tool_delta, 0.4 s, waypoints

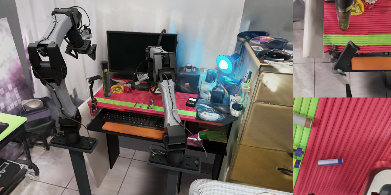R 33 579 1119, -3 99 15, -12 -16 98, 57. L -303 342 1004, 12 86 49, 97 1 -25, 91. Camera 669, 0 50 87, 100 0 0

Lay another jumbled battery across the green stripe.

R500496505503501500501 L500500500500500500501
